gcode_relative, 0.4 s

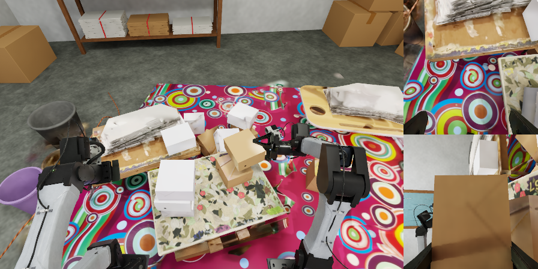R 417 -194 371, 18 97 -13, 8 -15 -99, 70. L 243 364 424, 55 13 -82, 22 -98 0, 92. Camera -128 1 1026, 68 3 -73, 3 -100 -2

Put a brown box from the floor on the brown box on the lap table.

T1 G91 G1 X0.5 Y0.2 Z-0.5 A0.2 B0.0 C0.4 S68.7
T2 G91 G1 X0.0 Y0.0 Z0.0 A0.0 B0.0 C0.0 S92.2
